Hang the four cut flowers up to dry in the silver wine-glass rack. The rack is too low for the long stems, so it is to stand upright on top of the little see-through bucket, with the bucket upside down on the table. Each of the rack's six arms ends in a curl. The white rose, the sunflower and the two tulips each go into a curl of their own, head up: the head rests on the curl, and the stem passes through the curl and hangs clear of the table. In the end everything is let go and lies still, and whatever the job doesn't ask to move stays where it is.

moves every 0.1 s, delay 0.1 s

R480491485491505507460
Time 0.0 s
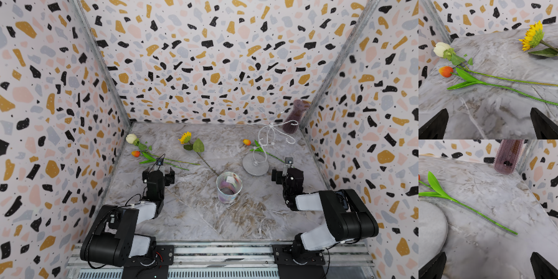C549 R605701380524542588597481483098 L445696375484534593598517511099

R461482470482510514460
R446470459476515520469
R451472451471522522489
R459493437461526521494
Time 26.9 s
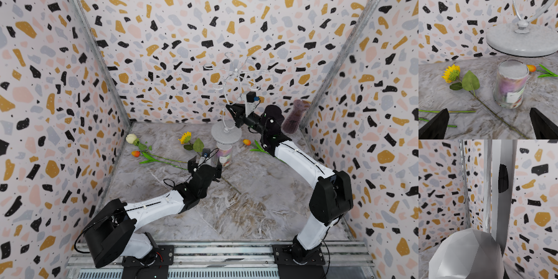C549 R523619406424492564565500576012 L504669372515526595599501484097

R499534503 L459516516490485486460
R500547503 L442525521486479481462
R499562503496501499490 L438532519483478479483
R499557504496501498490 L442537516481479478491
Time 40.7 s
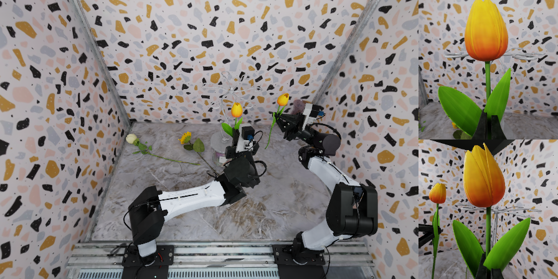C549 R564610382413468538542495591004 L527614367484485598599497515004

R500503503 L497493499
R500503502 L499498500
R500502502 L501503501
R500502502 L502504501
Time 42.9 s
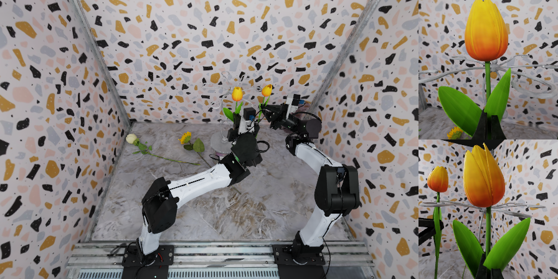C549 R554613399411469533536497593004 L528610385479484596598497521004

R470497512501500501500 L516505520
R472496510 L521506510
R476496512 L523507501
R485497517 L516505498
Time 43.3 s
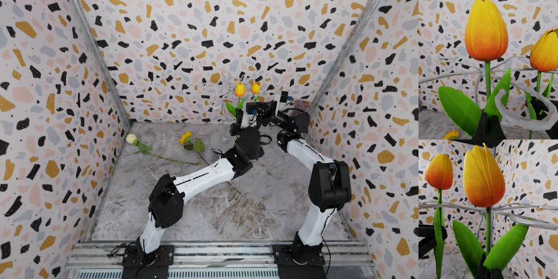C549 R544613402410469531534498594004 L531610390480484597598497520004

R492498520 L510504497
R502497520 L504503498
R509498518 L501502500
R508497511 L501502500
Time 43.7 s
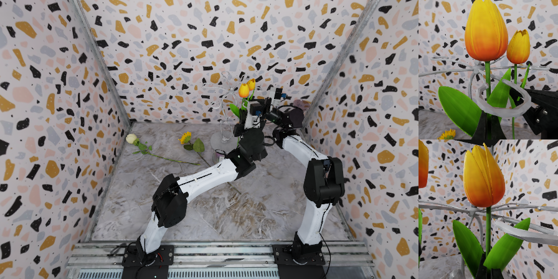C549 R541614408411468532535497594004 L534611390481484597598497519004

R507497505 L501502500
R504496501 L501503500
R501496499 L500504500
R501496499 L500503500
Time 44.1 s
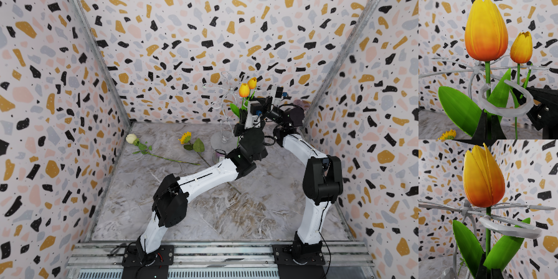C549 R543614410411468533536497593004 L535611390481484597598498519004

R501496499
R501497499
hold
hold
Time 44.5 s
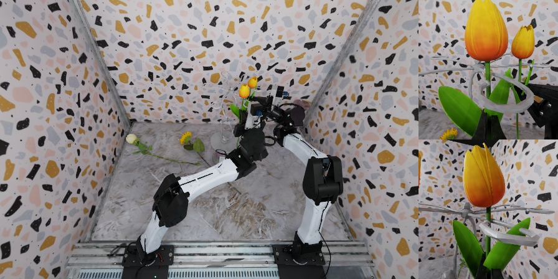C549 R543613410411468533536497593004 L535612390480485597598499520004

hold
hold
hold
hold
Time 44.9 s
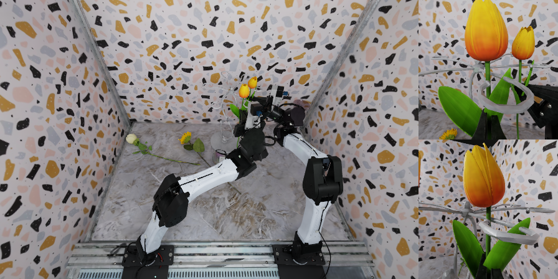C549 R543613410411468533535497594004 L535611390480485597598498520004

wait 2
R503499501 L504500498
R506498501 L508499497499498500500
R509497501 L510499495
R511497501 L510498493
R510497501 L506500490500498502500
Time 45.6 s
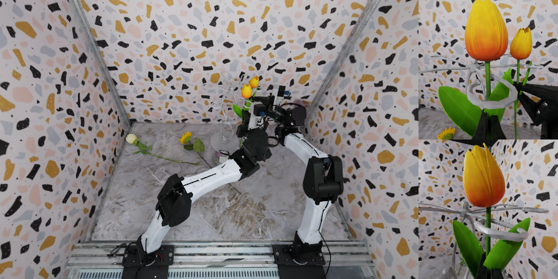C549 R546612410411468533536497593004 L538612389479485597598498521004

R510498501 L503499489
R510500500500499501500 L500501490502498502500
R510501499500499502500 L498505492503499502500
R508504499500499503500 L496512497503498503500
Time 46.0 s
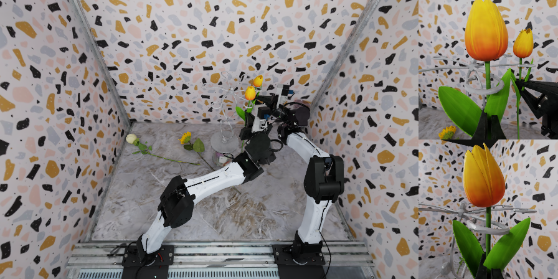C549 R549612411411468533536497593004 L539611385479483596598498521004

R506507499499499504500 L495515500503498504500
R501510500499499504500 L495508501502499502500
R497514501498499504500 L497505501
R497513502498500503500 L498503502
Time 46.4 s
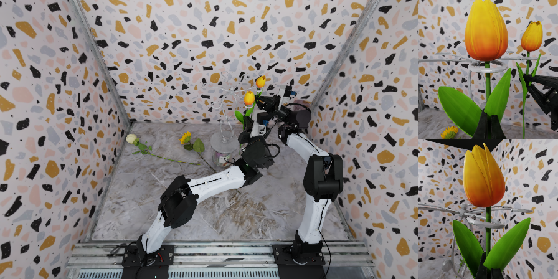C549 R551612411412465531535497594004 L538614385477481595597499523004

R498511502497500502500 L499503502
R499507502497501502500 L499504502
R499506501498501502500 L500504502
R498506501497501502500 L500503502
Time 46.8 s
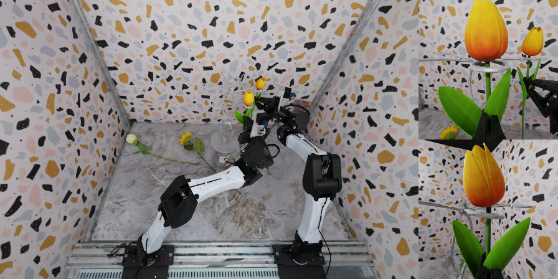C549 R551614411412464531534497594004 L538615385477480595597499523004

R499506502497501502500
R499505502497501502500
hold
hold
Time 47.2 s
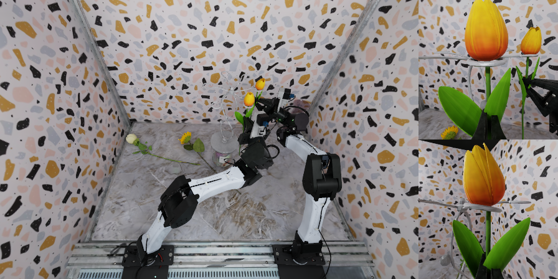C549 R551615412413464532535499594004 L539616385478480596597500522004

L499498500
L499498500
L499498500
L499498500
L499498500
R500499499500500499525 L499498500501500500524
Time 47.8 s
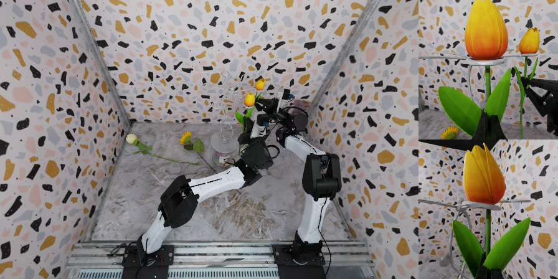C549 R550616412413463533535500594004 L539616385478480596597501522004

R500499499501500499525 L499498500501500500524
R500498499501500500514 L499498500501500500514
R500498499 L499498499
R500498499 L499498499
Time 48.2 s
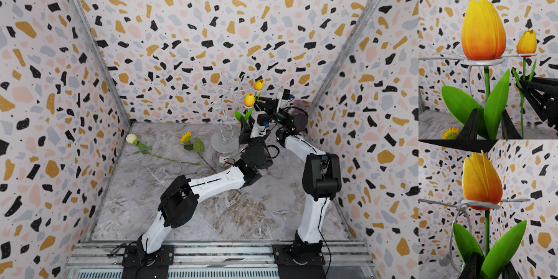C549 R550616412413464533535501594028 L539616385479480596597502522027

R501498499 L499498499
R517500493500500497500 L504500482
R534502488499500495500 L509503464
R546503482499502494500 L504512454498500498507
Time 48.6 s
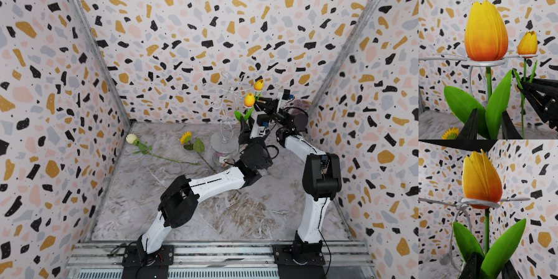C549 R553618412413466534536502593028 L539616383479479595597502522027

R552498476501504494500 L499518448496501497507
R543493473504512496500 L473532470492500495500
R534491474505519499500 L450538493490498491500
R524490479507526501500 L437542513488497488500
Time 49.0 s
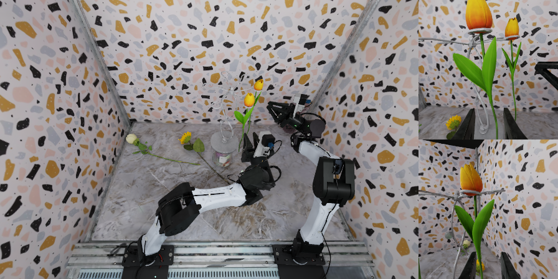C549 R569620408415469544545504589028 L540626370484483597598507517033

R520488488508530503500 L439546522487498486500
R515492498506524503500 L448556527484498486500
R511496505504516502500 L456566529480499487500
R507499508502509501500 L460569533476498487500
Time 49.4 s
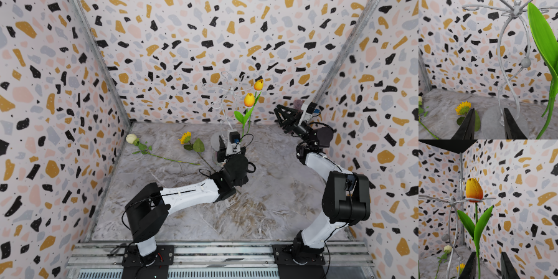C549 R574617402428465560564500577028 L518636378479496598598497521033

R504501505501505500500 L458570535473497486500
R502501503 L458566536470495484500
L460557536470493481500
L466555536469492481500
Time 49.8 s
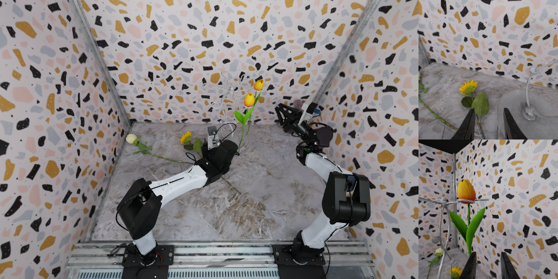C549 R576617403432464563568500573028 L503655391476524594596490527033

L469562535467492482500
L472566532465493484500
L474565529465493484500
L478564525466494483500
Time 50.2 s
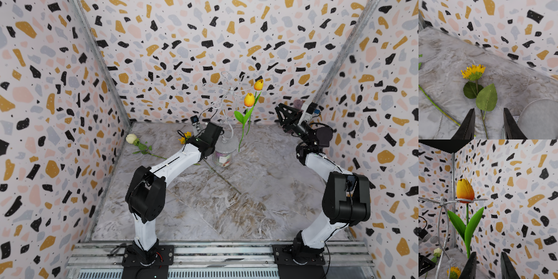C549 R576618403432464564569499573028 L490670406476555580590482540033

L482564522466494483500
L491570516466495483500
L498575511465496483500
L503558498474498488500
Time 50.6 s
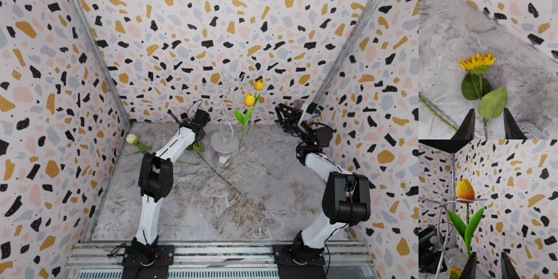C549 R576618403432464564569499573028 L484687418485580558583479551033

L504537489482499494500
L502516484490499499500
L503504491495499500500
L501502496498498501500
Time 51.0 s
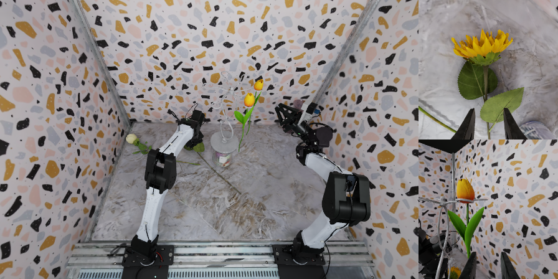C549 R576618403432464564569499573028 L484699417492590543581481555033

L501501497499498502500
L501502499
L500502500
L498503501
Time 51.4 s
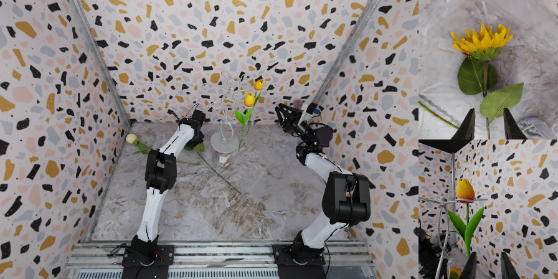C549 R576618403432464564569499573028 L485698416493591542581481556033

L495504501
L495506500
L497504500
L498503500
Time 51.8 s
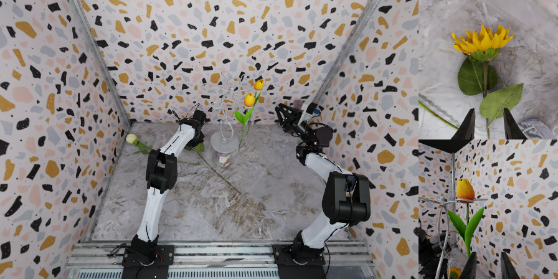C549 R576618403432464564569499573028 L484698417491590542581482556033

L498502500
hold
hold
L502515501
L505529503
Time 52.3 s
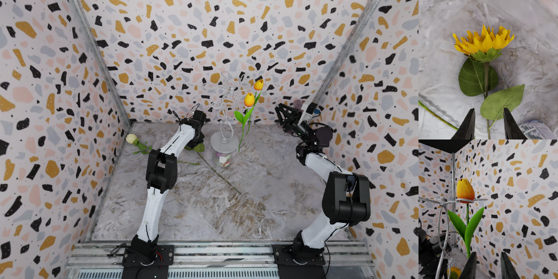C549 R576618403432464564569499573028 L484699417490590542581482557033

L502537506499499500500
L501538509
L501529510
L500521510503499499500
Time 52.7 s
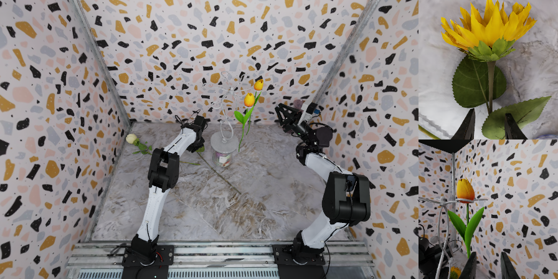C549 R576618403432464564569499573028 L484710417489592539581485557033

L501512509504500499500
L501507508503500499500
L500504506
L500502504
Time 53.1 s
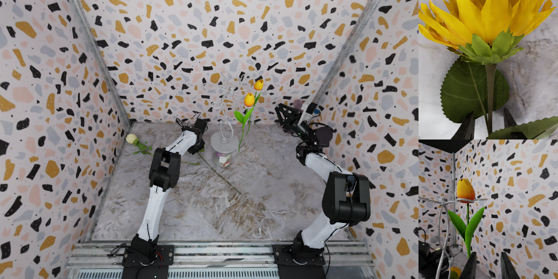C549 R576618403432464564568499573028 L485715418489591540580484557033

L500500504
L500499504
L500500503
L499500502
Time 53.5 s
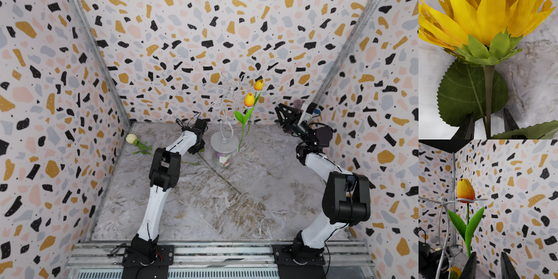C549 R576618403432464564568499573028 L485715419490591541580484557033

hold
hold
L500501500500500500472
L501501499500500500472
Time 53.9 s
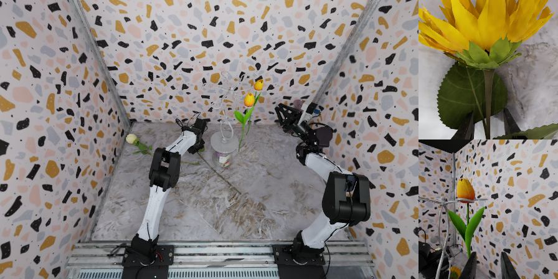C549 R576618403432464564568499573028 L485715419490590541580483557026

L501501499500500500486
hold
L501502499
L501502499
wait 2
L500497499
L499493499
L498475497501501500500
L498455495502502500500
L494434488508504500500
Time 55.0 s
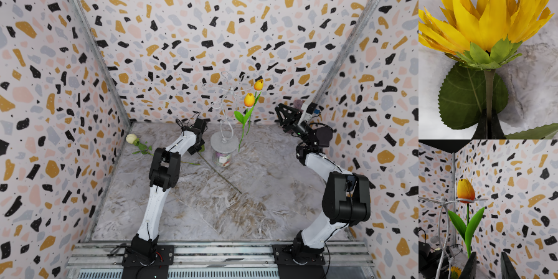C549 R576618403432464564568499573028 L485715419490591541580483557004

L491413482514507499500
L487395476523511500500
L488387478531515500500
L491390480536517503500
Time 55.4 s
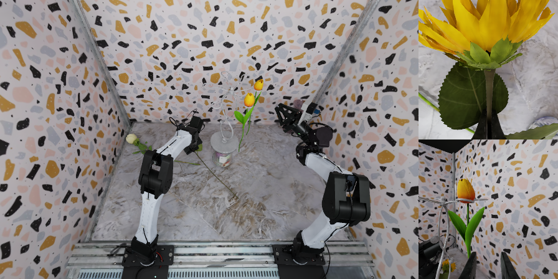C549 R576618403432464564568499573028 L481698410492587548584480551004

L494395482537518506500
L496397485538517509500
L498396484538517511500
L502396483539517513500
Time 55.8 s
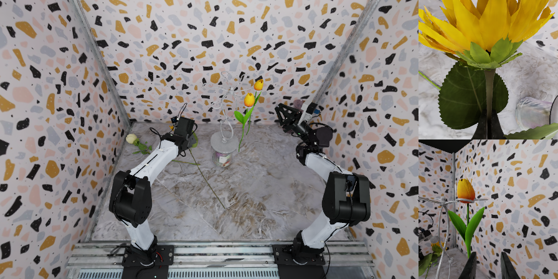C549 R576618403432464564568499573028 L477669400498566575593473526004

L503396482539516514500
L509399481539516514500
L514403480539516513500
L520408479539516513500
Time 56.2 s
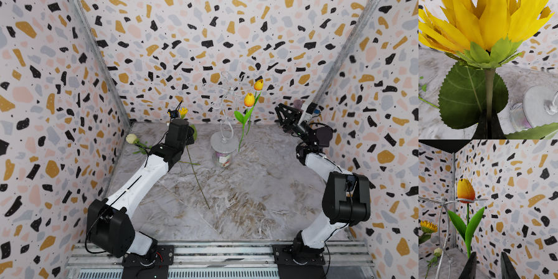C549 R576618403432464564568499573028 L478648394504542591598480505004

L524410478539517512500
L528411478540517511500
L530411476541517510500
L530417476538516509500
